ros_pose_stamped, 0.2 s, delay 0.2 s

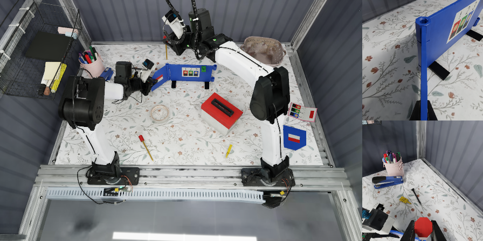R 478 94 266, 51 77 -38, 84 -54 2, 16. L 430 163 67, 59 -63 -51, -73 -68 0, 4. Camera -196 23 840, 47 2 -88, 1 -100 -1
right_pose: {position: {x: 0.4777, y: 0.0941, z: 0.2658}, orientation: {x: -0.726, y: -0.404, z: -0.493, w: 0.259}}
right_gripper: {position: 0.0162}
left_pose: {position: {x: 0.4302, y: 0.1632, z: 0.0673}, orientation: {x: 0.798, y: -0.346, z: 0.453, w: 0.196}}
left_gripper: {position: 0.0038}

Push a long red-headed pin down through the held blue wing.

right_pose: {position: {x: 0.4807, y: 0.0994, z: 0.2519}, orientation: {x: -0.729, y: -0.405, z: -0.488, w: 0.257}}
right_gripper: {position: 0.0000}
left_pose: {position: {x: 0.4301, y: 0.1633, z: 0.0673}, orientation: {x: 0.797, y: -0.347, z: 0.453, w: 0.196}}
left_gripper: {position: 0.0000}
